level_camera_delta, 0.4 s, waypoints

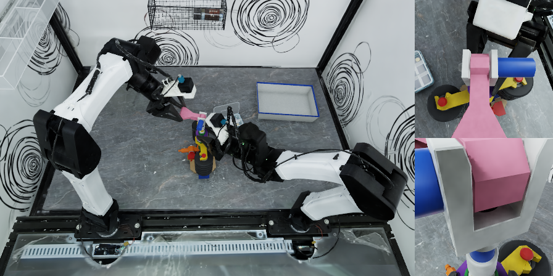R 6 676 442, -79 25 56, 57 -2 82, 38. L -64 589 460, 66 74 -15, -22 0 -98, 41. Camera 860, 2 85 53, 100 -3 0

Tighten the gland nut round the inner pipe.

R498502491498491503520 L500500501500500500489
